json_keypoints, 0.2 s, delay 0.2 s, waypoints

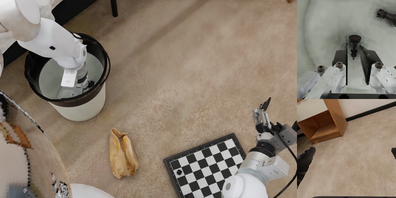R 669 -69 315, 96 23 -16, 16 -92 -37, 101. L 354 510 18, 0 0 -100, -62 79 0, 17. Camera 122 -76 1142, 32 32 -89, 71 -70 0
{"right": {"points": [553.8, -96.0, 333.9, 659.7, -13.3, 337.2, 678.6, -124.2, 292.7]}, "left": {"points": [353.8, 510.2, 138.4, 342.3, 524.9, 18.4, 365.4, 495.7, 18.4]}}

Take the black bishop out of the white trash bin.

{"left": {"points": [350.8, 513.1, 174.9, 343.1, 521.5, 55.0, 357.1, 507.3, 54.8]}}
